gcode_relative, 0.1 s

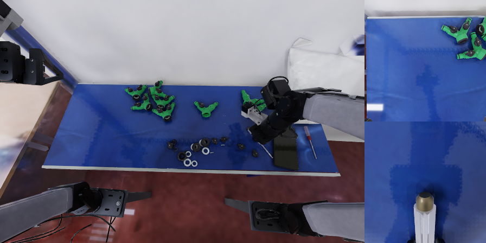R 256 -256 14, -1 0 -100, 55 -84 0, 19. L 275 357 303, 48 1 -88, 1 -100 -1, 92. Camera 58 -4 548, 42 6 -90, 7 -100 -4

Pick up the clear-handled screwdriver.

T1 G91 G1 X0.1 Y0.0 Z0.3 A0.0 B0.0 C0.0 S8.1
